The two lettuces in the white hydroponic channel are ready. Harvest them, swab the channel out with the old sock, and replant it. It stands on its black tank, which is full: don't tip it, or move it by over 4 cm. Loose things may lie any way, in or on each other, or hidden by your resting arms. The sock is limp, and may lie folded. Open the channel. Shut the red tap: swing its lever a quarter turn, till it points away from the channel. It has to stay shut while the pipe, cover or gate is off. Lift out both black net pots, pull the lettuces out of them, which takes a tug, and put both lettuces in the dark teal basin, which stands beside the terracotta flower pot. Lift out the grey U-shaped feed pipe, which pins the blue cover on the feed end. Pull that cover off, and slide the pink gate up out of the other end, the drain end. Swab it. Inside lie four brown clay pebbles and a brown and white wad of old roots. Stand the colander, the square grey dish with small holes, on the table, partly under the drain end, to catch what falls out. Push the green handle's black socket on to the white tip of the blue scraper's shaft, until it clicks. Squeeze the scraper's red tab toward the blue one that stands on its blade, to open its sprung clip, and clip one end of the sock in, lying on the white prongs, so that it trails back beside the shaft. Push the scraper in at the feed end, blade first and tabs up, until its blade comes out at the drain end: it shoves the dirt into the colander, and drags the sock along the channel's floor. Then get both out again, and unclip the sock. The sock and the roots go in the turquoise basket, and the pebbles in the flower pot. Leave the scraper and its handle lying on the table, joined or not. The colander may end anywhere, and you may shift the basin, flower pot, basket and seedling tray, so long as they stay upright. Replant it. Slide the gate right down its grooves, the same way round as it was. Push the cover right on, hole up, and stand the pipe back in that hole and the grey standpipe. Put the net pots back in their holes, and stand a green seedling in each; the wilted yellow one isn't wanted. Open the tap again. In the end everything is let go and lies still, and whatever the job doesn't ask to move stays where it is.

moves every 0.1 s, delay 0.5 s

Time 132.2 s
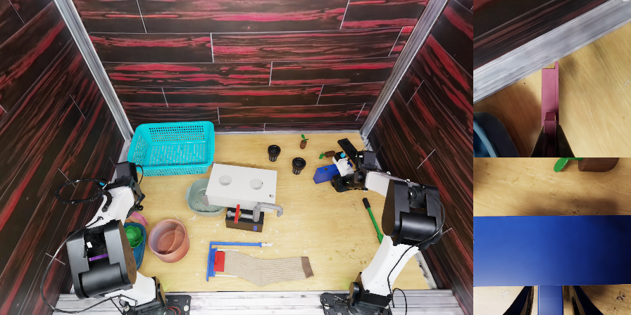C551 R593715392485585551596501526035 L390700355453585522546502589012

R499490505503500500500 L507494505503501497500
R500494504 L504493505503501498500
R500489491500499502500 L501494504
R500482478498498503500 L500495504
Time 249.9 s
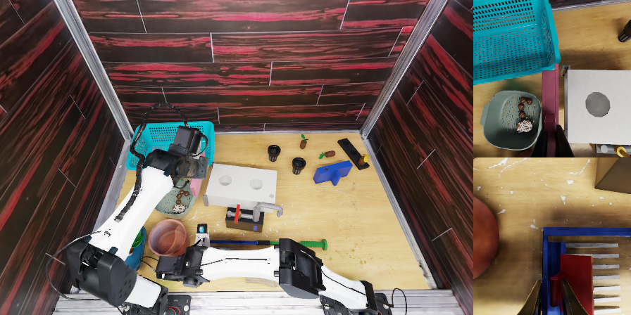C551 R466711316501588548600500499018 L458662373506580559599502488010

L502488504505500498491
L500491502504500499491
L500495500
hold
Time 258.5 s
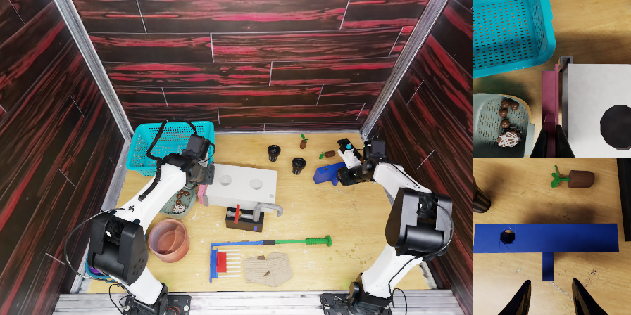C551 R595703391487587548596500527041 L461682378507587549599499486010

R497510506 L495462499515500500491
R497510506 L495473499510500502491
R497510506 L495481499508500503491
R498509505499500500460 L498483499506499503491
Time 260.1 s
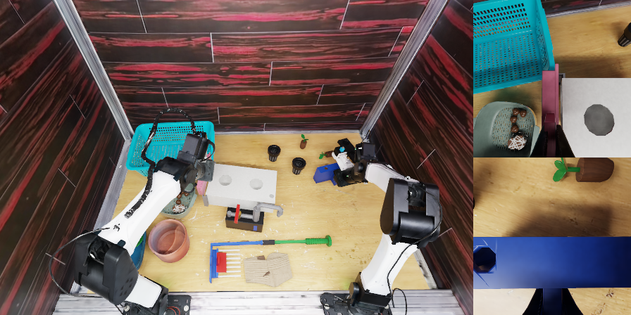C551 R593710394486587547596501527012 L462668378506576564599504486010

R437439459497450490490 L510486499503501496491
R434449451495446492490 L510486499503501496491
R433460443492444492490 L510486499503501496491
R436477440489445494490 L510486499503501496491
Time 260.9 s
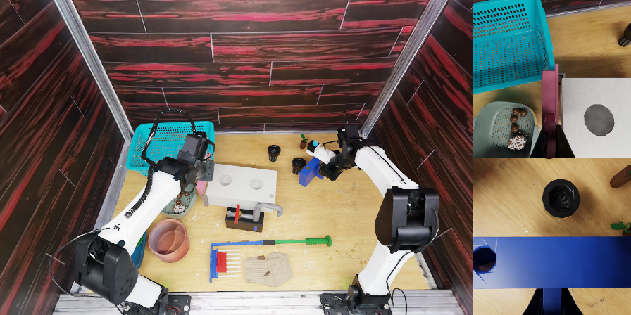C551 R566688385476593528558491581012 L462668378506576564599504486010

R490510478491488500490 L510486499503501496491
R498500484494494501490 L510486499503501496491
R500496486495496502490 L510486499503501496491
R500497486495497502490 L510486499503501496491
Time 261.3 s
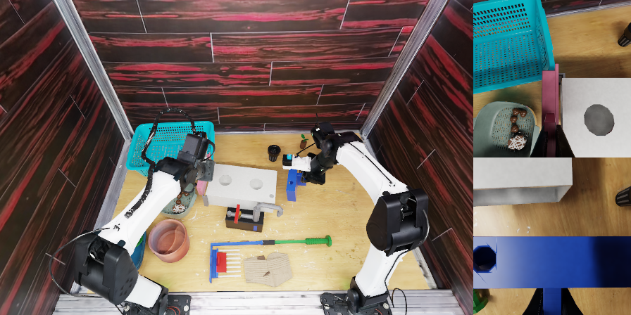C551 R549686375473596512519493598012 L462668378506576564599504486010

R501497487495498502490 L510486499503501496491
R500497488496498502490 L510486499503501496491
R500497491497499502490 L510486499503501496491
R500497494 L510486499503501496491
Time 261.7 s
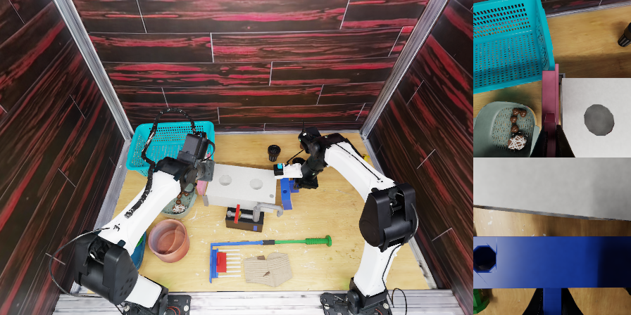C551 R544690371474597503506498600012 L462668378506576564599504486010

R500497497 L510486499503501496491
R501498499 L510486499503501496491
R501498500 L510486499503501496491
R501498500 L510486498503501496491
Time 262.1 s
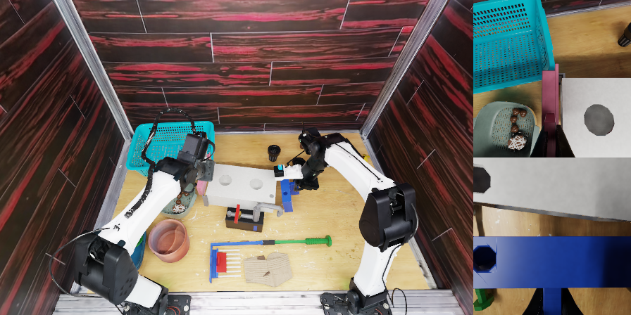C551 R544690368473596499503502600012 L462668378506576564599504486010

R501498500 L510486499503501496491
R501498500 L510486499503501496491
L510486499503501496491
L510486499503501496491
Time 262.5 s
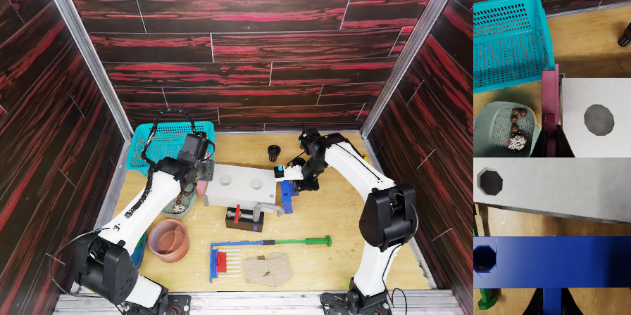C551 R543689368472596498503503600012 L462668378506576564599504486010

L510486499503501496491
L510486499503501496491
L510486499503501496491
L510486499503501496491
L510486499503501496491
R498500502 L503482499504502496491
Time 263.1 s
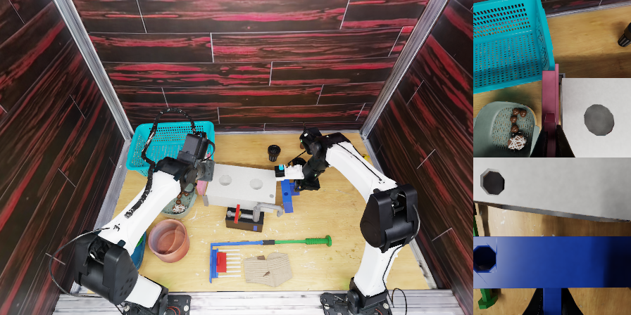C551 R544689368472596499503502600012 L462668378506576564599504486010

R496500504500501499490 L496479500504503496491
R492500505 L496477500505502496491
R488499506 L496476500506501497491
R487501507 L497475500507501499491
R486504505501501499490 L497475500507501499491
R489509502 L497475500507501499491
R492512502 L497475500507501499491
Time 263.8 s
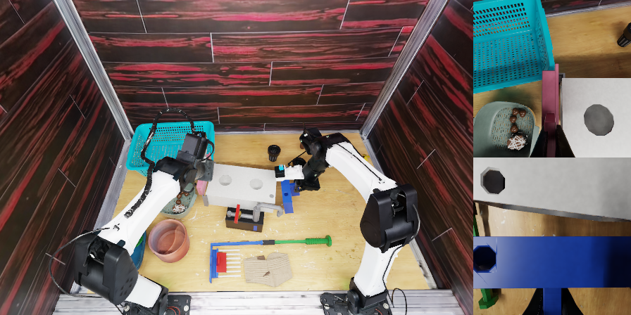C551 R544689368472596499504503600012 L462669378508577563599501486010

R493514500500501500490 L497476500507501499491
R493514499 L497476500507501499491
R490510500501502504490 L499479500506500499491
R487505502503503507490 L500488501503498502491
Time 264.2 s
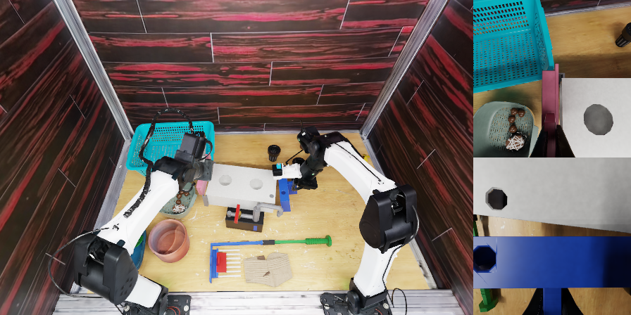C551 R541687368471596501504500600012 L462669378509577563599501486010

R486504502503505510490 L500498503501497504491
R485503502502505511490 L502503503499497505491
R484503503502506512490 L505506502498498504491
R484503504502506513490 L507507502498499504491
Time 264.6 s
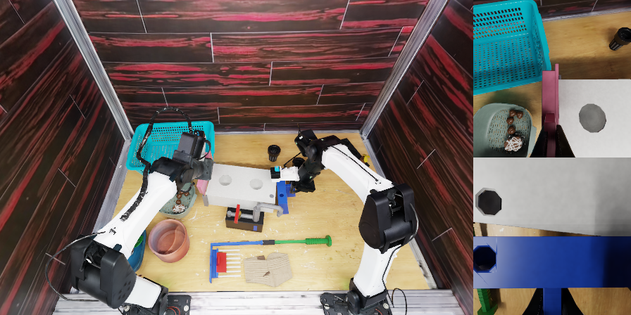C551 R540691367471596500505502600012 L463665377513574566599498484010

R484503504502506513490 L506508502498499503491
R483502505502505512490 L505508502498499502491
R480499506502503511490 L505508503497499502491
R477496507503501510490 L505508503497499501491
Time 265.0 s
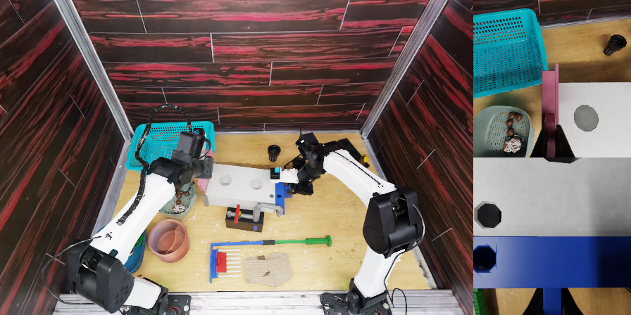C551 R537692367463593504509500600012 L464662377512573568599498484010

R475493507504499510490 L505508503497499501491
R473490507504497510490 L505508502
R474489506504496510490 L504507502
R474487506505496510490 L504506501
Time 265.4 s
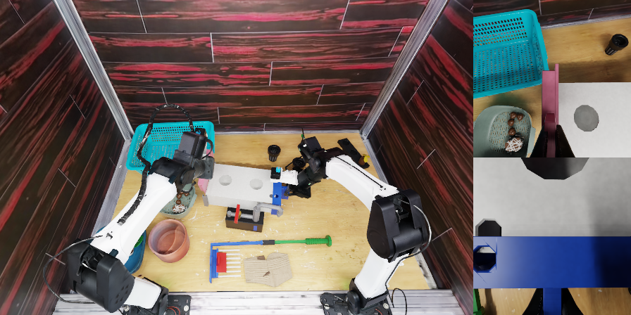C551 R534694367454588506515501599012 L464662377511572568599500484010

R474487506505496510490 L503503500
R475487506505496510490 L503502499
R489494504502498504490 L503501498
R501501502499501499490 L503501498
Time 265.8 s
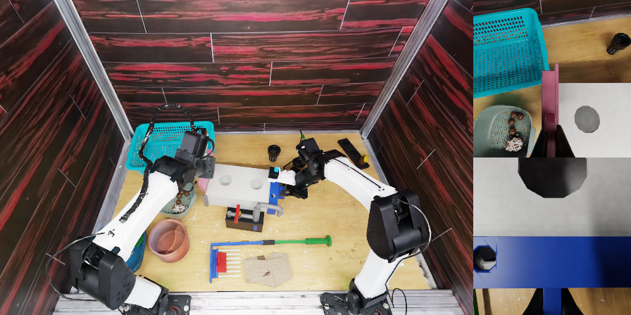C551 R532694367451587507515501599012 L464663377509573567599501485010

L503501498
L503501498
R498500502 L503501498
R498500502 L503501499
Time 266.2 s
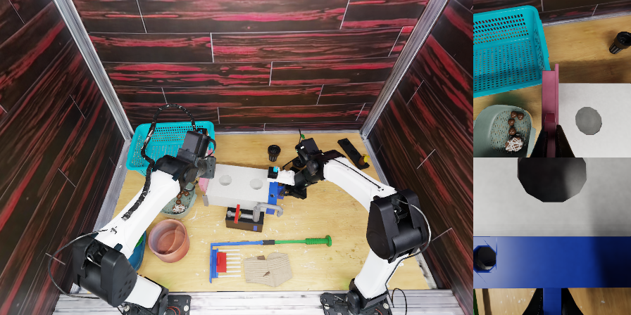C551 R531694367451587507516501599012 L464664378508574567599501486010

R499500502 L503501499
R499500502 L503501499
R499500502 L503501499
R499500502 L503501498
R499500503 L503501499
R499500503 L503501499
R499500502 L503501498
R499500502 L503501499
R499500502 L503501499
L503501499
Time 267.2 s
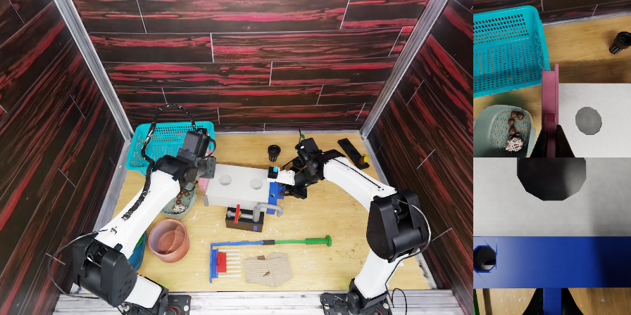C551 R532694367452587507516501599012 L464664378508574567599501486010

R489495503503498504490 L503501499
R479489505504496508490 L503501499
R474486506505495510490 L503501499
R471483506506494512490 L503501499
R470482506506494513490 L503501499
R468481505506493514490 L503501499
R468481505506493514490 L503501498
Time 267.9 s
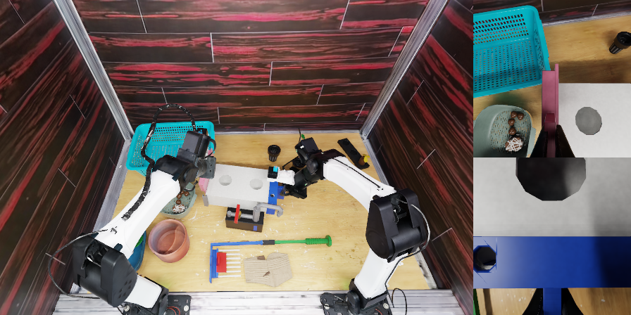C551 R531694367452587507516501599012 L464664378508574567599501486010

R468481505506493514490 L503501499
R468481506506493514490 L503501499
R468481505506493514490 L503501498
R468481505506493514490 L503501498
R468481506507493514490 L503501499
R468481506507493514490 L503501499
R468481506507493514490 L503501498
R468481505507493514490 L503501498
R468481506507493514490 L503501499
R468481506507493514490 L503501499
R468481505507493514490 L503501498
R478487503504495509490 L502502496
R488494501502498504490 L501502494
R491495501502498504490 L500502491
R494497501501499503490 L499503488499500499491
R493497501501499503535 L498504484
R493497501501499503535 L498505481498500499491
R494497500501499502527 L498507480496500499491
R496501497 L498508482494501499491
R498503495 L499510484491501500491
R499503495 L499512486488501500491
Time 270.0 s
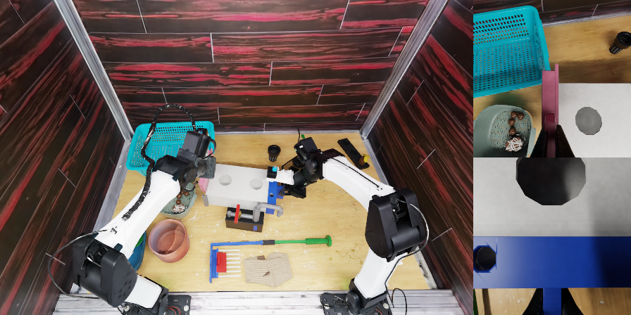C551 R531694367452587507515501599015 L464664378508574567599502486010

R500503496 L499513489486502500491
R501503496 L500513494486502501491
R508494492497499499500 L500514495486502500491
R515486487496498499500 L500514496486502500491
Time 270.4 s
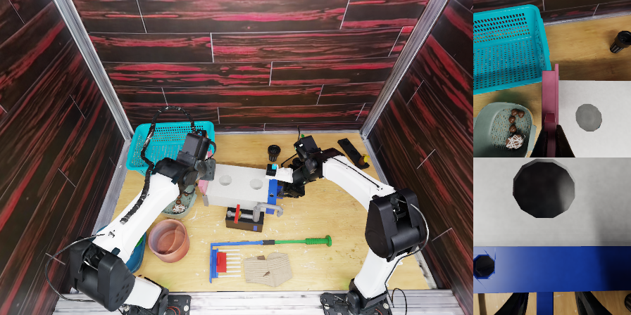C551 R529692369449586509515498599045 L464664376507574567599502487010

R519475491498499499500 L500514497487502499491
R520464498502500500500 L501514499488502499491
R515467502504500501500 L501515501490501498491
R510476500504499501500 L500517503493501498491
